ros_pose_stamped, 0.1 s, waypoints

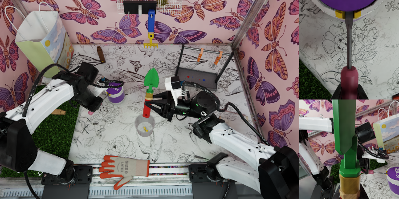R 207 -31 281, 17 98 8, 93 -13 -35, 20. L 270 201 113, 11 -8 -99, -55 -83 0, 20. Camera -93 -21 849, 47 -2 -88, -2 -100 2
right_pose: {position: {x: 0.2070, y: -0.0308, z: 0.2813}, orientation: {x: -0.589, y: -0.339, z: -0.470, w: 0.564}}
right_gripper: {position: 0.0199}
left_pose: {position: {x: 0.2703, y: 0.2007, z: 0.1131}, orientation: {x: 0.956, y: -0.287, z: 0.065, w: 0.020}}
left_gripper: {position: 0.0197}

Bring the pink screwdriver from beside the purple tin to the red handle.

right_pose: {position: {x: 0.2071, y: -0.0308, z: 0.2809}, orientation: {x: -0.588, y: -0.340, z: -0.468, w: 0.565}}
right_gripper: {position: 0.0000}
left_pose: {position: {x: 0.2837, y: 0.1951, z: 0.1045}, orientation: {x: 0.946, y: -0.284, z: 0.154, w: 0.043}}
left_gripper: {position: 0.0003}
